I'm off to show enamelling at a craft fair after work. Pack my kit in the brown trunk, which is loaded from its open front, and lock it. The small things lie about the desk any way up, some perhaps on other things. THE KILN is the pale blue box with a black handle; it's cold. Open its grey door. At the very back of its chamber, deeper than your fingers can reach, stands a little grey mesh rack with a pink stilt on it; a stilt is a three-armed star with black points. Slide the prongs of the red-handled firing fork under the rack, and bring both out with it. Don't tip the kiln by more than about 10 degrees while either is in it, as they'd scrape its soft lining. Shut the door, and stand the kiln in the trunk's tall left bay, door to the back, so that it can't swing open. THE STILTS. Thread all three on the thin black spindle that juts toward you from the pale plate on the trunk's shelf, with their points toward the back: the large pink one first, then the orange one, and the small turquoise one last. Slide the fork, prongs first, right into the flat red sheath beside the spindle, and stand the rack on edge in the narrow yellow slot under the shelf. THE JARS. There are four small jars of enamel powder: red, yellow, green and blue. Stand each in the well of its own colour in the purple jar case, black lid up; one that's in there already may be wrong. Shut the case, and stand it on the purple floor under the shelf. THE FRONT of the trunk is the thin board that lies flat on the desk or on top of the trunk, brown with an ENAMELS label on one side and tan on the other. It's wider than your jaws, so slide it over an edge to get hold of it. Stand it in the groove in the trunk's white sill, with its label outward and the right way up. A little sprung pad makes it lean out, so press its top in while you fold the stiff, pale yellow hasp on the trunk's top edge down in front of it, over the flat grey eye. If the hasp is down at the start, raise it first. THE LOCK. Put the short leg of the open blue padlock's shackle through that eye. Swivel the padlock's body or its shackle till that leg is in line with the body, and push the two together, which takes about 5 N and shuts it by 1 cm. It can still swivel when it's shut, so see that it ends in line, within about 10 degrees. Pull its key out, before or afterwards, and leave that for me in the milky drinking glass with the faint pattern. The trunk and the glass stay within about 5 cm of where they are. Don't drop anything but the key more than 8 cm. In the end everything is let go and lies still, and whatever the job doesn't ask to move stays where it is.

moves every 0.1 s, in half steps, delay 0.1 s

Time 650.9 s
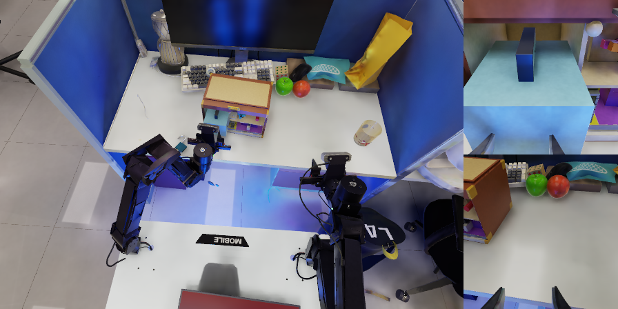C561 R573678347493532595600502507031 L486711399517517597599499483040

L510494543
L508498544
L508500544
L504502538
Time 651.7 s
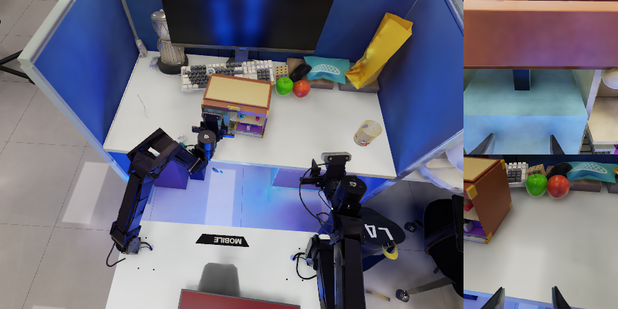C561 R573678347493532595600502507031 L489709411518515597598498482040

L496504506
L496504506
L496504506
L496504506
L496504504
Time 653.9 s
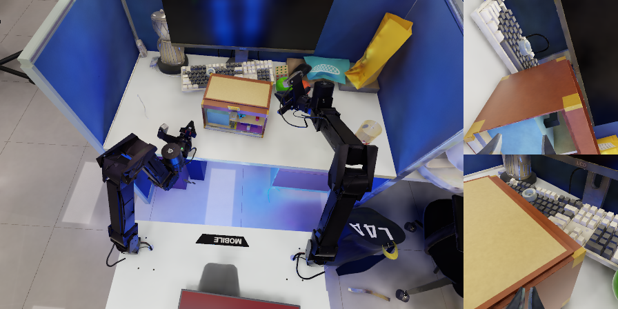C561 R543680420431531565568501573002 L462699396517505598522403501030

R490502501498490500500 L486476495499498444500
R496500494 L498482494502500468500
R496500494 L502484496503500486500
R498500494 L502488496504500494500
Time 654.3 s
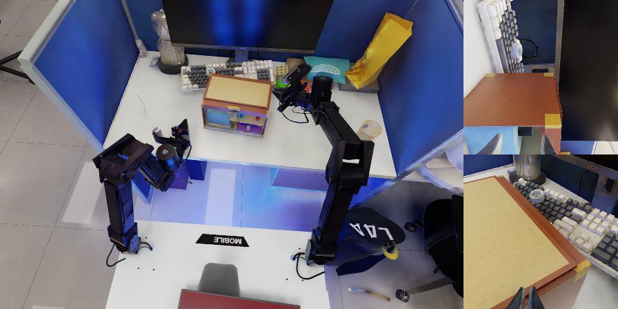C561 R542680421429532562566501575002 L460698396517502599500400502030

R498500494 L502490496
R498500496 L502490496
L502490496
L502490498
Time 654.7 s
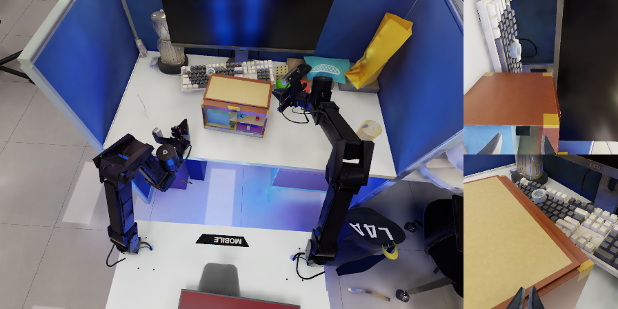C561 R542680420428532561565502576002 L460697396517502599499400502030

L500494498
L500496500
hold
hold
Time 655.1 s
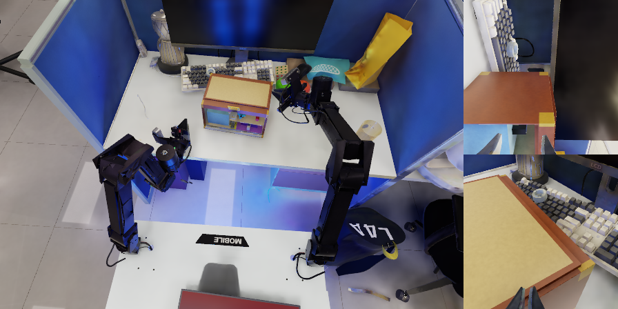C561 R542680420428532561565502576002 L460696396517501599498400501030

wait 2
R500510500
R500518500
R500522500
R500520502
R500520502
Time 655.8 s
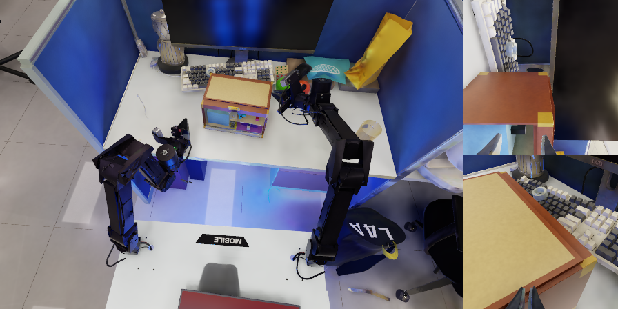C561 R542682420428532561565502576002 L460696396517500599498400501030

R500520502
R500520502
R500520502
R500516502
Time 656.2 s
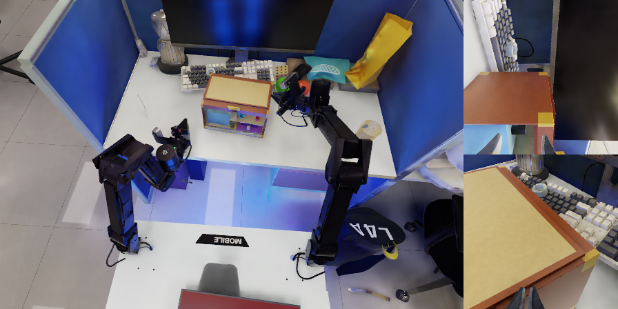C561 R542685420428532561565502576002 L460696396517501599498400501030

R500512502
R500508502
R500506500
R500508500
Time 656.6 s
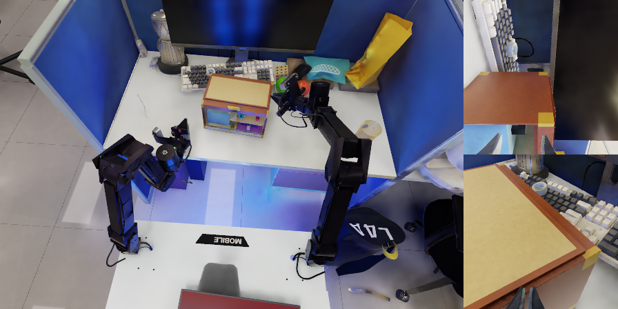C561 R542686420428532561565502576002 L460696396517501599498400501030

R500508500
R500504502
hold
hold
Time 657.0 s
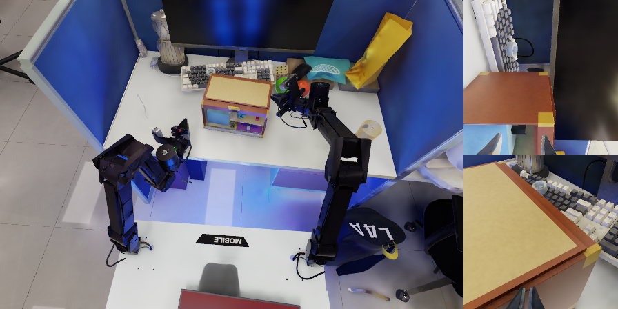C561 R542687420428532561565502576002 L460696396517501599498400501030

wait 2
R496500500
R490500503
R486502503
R484502503
R488500505
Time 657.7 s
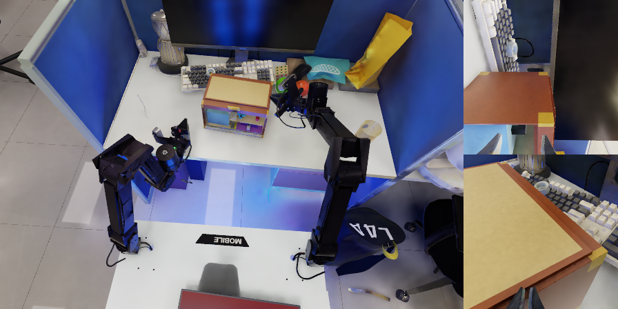C561 R540687420427531561564501576002 L460696396517501599498400501030

R488502505
R484502505
R484502503
R484502503
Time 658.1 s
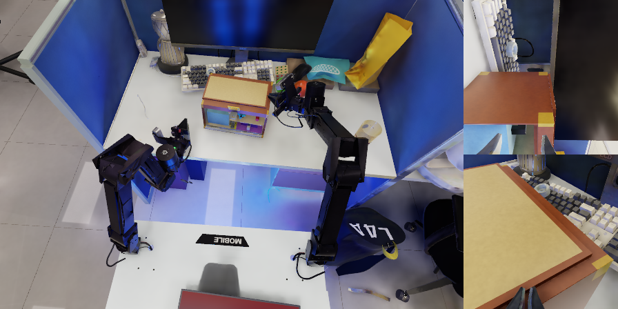C561 R538686421427531561565501576002 L460696396517501599498400501030

R484502505
R486502505
R484504503
R484504503
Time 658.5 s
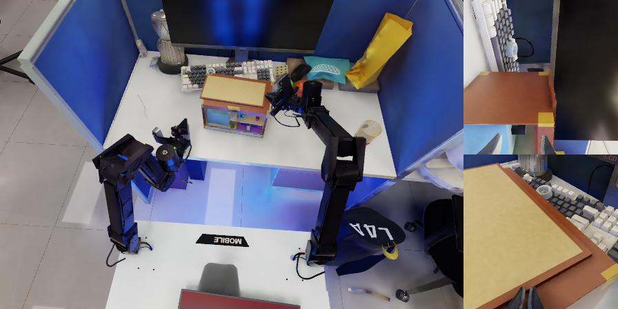C561 R536686422428531561565500576002 L460696396517501599498400501030

R484502503
R484502503
R484502503
R484504503
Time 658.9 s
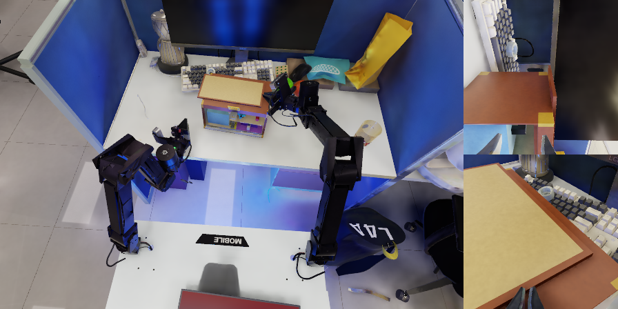C561 R533686422428532561565501576002 L460696396517501599498400501030

R484504503
R482502503
R484502505
R484502503
